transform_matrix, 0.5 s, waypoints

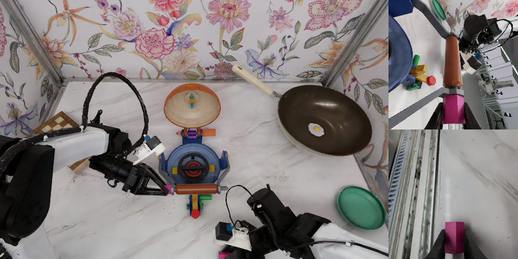R 87 -88 24, -21 68 -70, 96 -1 -30, 22. L 224 78 126, -36 -91 -22, -52 0 85, 25. Camera 8 8 696, 58 -1 -81, 0 -100 1
right matrix: 0.209 0.955 -0.208 0.087 0.733 -0.012 0.680 -0.088 0.648 -0.295 -0.703 0.024; gripper: 0.022
left matrix: 0.774 -0.522 -0.359 0.224 -0.421 -0.001 -0.907 0.078 0.473 0.853 -0.221 0.126; gripper: 0.025

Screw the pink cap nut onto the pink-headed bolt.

right matrix: -0.149 0.984 0.096 0.131 0.685 0.033 0.728 -0.101 0.713 0.174 -0.679 0.089; gripper: 0.018
left matrix: 0.773 -0.521 -0.362 0.224 -0.423 0.002 -0.906 0.077 0.473 0.854 -0.219 0.126; gripper: 0.020
